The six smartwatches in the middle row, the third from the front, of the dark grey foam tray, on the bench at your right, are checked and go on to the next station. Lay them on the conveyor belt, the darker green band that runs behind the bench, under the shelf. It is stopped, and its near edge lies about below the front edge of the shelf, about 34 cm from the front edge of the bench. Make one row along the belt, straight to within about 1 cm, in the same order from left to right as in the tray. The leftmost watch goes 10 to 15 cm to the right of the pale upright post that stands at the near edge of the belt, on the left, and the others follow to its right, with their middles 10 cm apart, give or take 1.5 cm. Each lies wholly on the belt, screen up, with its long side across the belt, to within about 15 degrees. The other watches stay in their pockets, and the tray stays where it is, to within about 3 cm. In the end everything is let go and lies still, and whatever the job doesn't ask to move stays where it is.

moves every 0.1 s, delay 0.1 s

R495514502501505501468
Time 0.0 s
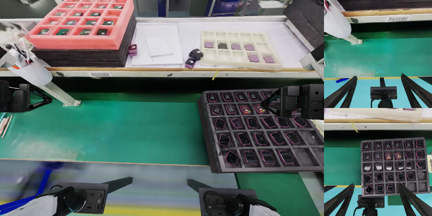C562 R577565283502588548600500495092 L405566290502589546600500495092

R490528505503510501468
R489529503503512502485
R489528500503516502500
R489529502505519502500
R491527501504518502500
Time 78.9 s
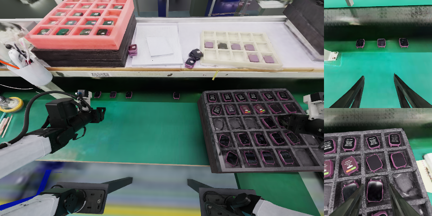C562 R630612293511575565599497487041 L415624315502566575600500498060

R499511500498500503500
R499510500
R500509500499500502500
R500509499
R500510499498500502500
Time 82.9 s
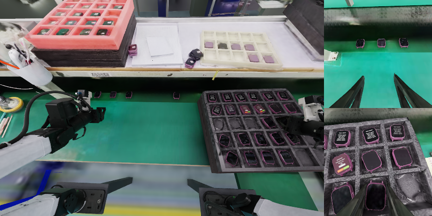C562 R631617294508577563599500487039 L415624315502566575600500498060

R501492505501500499500
R501485505503500497500
R502479504504500496500
R502469503506500493500
R502459504507500491500
R502460504507500492500
R505464506507500492500
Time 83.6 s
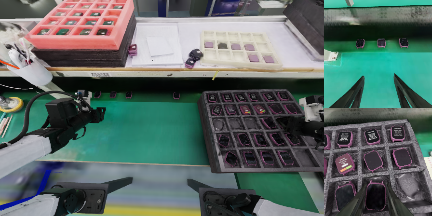C562 R630615292509577563599499487039 L415624315502566575600500498060

R506471507506500493500
R506475508506500494500
R506475508506500494500
R506476508506500495500
R506477507506500495500
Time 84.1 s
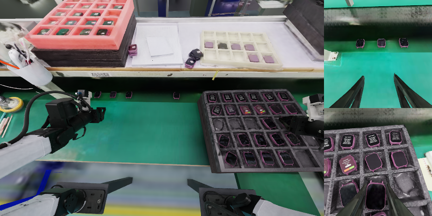C562 R630612292511576565599497487039 L415624315502566575600500498060

R505482507505500496500
R504486506504500497500
R503490505
R502493504
R500496503
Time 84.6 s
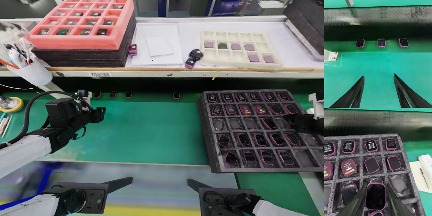C562 R632608293514573567599493486039 L415624315502566575600500498060

R499498502
R499499501
hold
R486494505
R472489510501499501500
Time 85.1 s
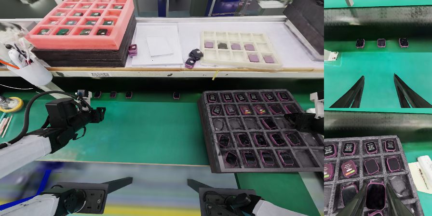C562 R631607294514572568599494486039 L415624315502566575600500498060

R464488512
R461496507
R460509502496502504500
R461516500495503504500
R461518499495503504500
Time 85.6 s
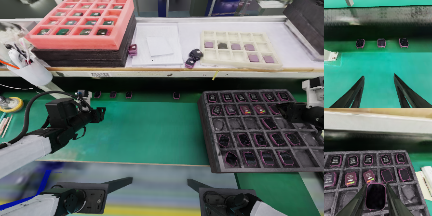C562 R616598301511568573599493491039 L415624315502566575600500498060

R461517499495504503500
R462518499495504503500
R463518499495505503500
R464520498495505502500
R466520497495505502500
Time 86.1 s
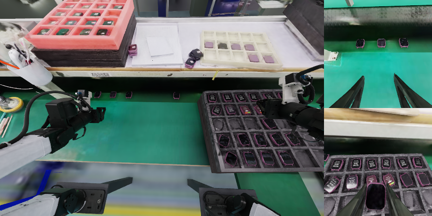C562 R598597305508567574600495494039 L415624315502566575600500498060

R466520497495505502500
R466520498495506501500
R467520498495506501500
R469520498495506500500
R470520498495507500500
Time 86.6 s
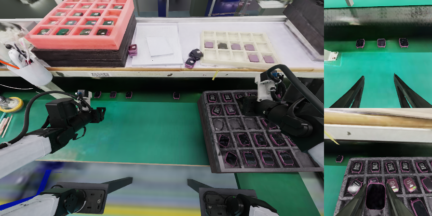C562 R579597308504566575600497497039 L415624315502566575600500498060

R470520499495507500500
R470520499495507499500
R471520499495507499500
R473520500495507498500
R473522503495507498500
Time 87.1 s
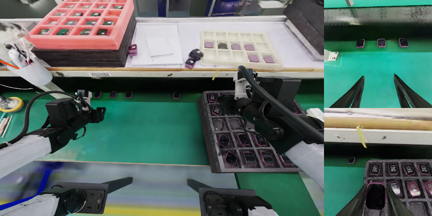C562 R561597310501565576600500499039 L415624315502566575600500498060

R473523505496507498500
R473520507497506497500
R473519508498506497500
R472519510499506497500
R474520510499507497500
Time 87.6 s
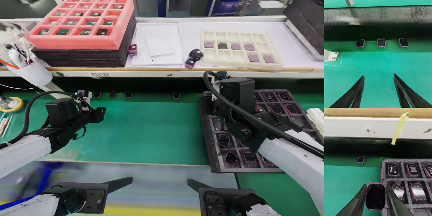C562 R544601312499567575600501500039 L415624315502566575600500498060

R475523510499507497500
R475526510499506497500
R476527509499506496500
R476530509499505496500
R475531509500505496500
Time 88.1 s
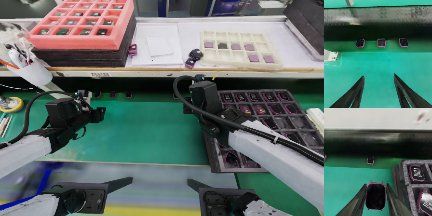C562 R527609316498566575600502500039 L415624315502566575600500498060

R477531509499505496500
R477533508499505496500
R476533509500505496500
R477533508500505496500
R477534509499505495500
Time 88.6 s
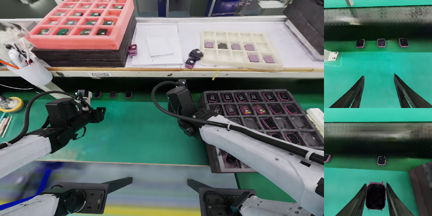C562 R514617319497565576600504501039 L415624315502566575600500498060

R477534511499505495500
R478533512500505495500
R480533516500505495500
R482532521500505494500
R484531524500505494500
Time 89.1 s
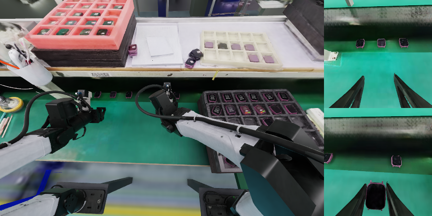C562 R500626325497565576600504501039 L415624315502566575600500498060

R492529529500505494500
R499527533499504494500
R505526534498504494500
R510524524498504493500
R514526521497503493500
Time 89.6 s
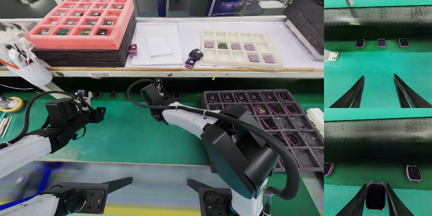C562 R491630337497564577600506499039 L415624315502566575600500498060

R514525520497502493500
R513525521498502493500
R514523519498502493500
R514523515498502493500
R513524511497501493500
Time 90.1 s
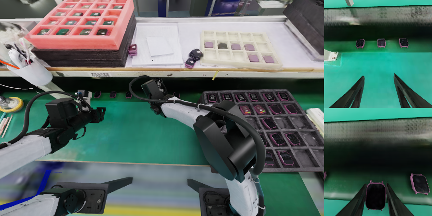C562 R491632345498563577600506498039 L415624315502566575600500498060

R513526509497501493500
R513527509496501493500
R514528509496502492500
R514527508496502492500
R515527505496502493500
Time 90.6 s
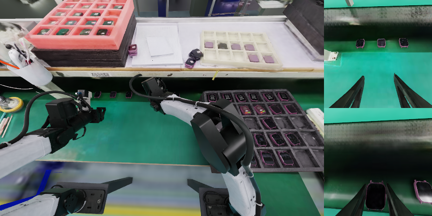C562 R490633349497563578600506499039 L415624315502566575600500498060

R515526502497502493500
R515525501497501493500
R515525500496501493500
R515526500496502492500
R515526500496502492500
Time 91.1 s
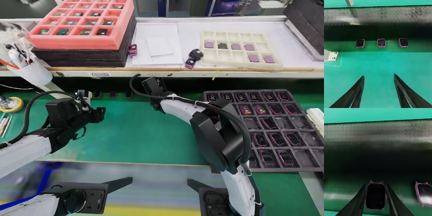C562 R490633350497563577600506499039 L415624315502566575600500498060

R514522500497502493500
R510512500499502495500
R506503500500501497500
R503501500
R502501499
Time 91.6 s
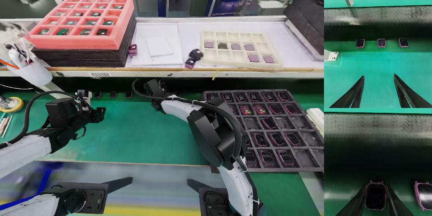C562 R494639350502565576600500498039 L415624315502566575600500498060

R501501499
hold
hold
hold
R501501499500500500522
R500501499500500500522
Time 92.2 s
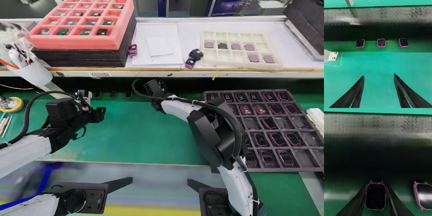C562 R494639350502565576600499498043 L415624315502566575600500498060

R501501499500500500513
hold
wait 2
R500496493500500501500
R499490487501500502500
R497484474502500502500
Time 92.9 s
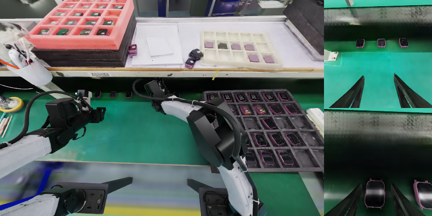C562 R495641349503566575600498498060 L415624315502566575600500498060

R494476464503500503500
R492476471504500503500
R491472470504500504500
R497469467504501505500
R501467465504501505500
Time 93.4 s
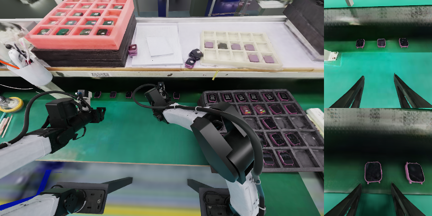C562 R497640337504567575600496498060 L415624315502566575600500498060

R505465467504500505500
R510464469504500504500
R513464472503500504500
R521459476503498504500
R529456477501497503500
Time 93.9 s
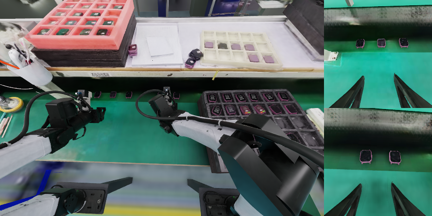C562 R505631322504566575600497498060 L415624315502566575600500498060

R537455480499495502500
R542455487499494502500
R543457489499493501500
R541461487498491500500
R535465487498490501500
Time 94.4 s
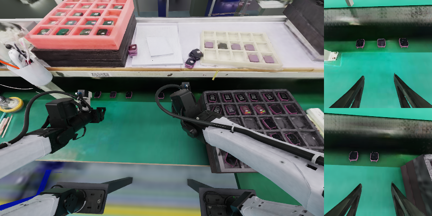C562 R526616316504568573600495499060 L415624315502566575600500498060

R530469488499490501500
R524474489499490501500
R524479488498490501500
R527480488498491501500
R526481488499491501500
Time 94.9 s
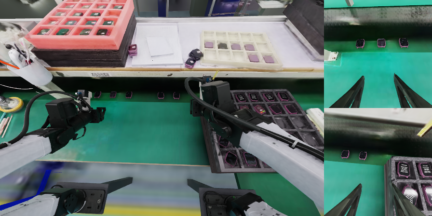C562 R540608312502571571600494503060 L415624315502566575600500498060

R526483489500491501500
R527486488499490501500
R527489488499490501500
R526490488499490501500
R526492487499489501500
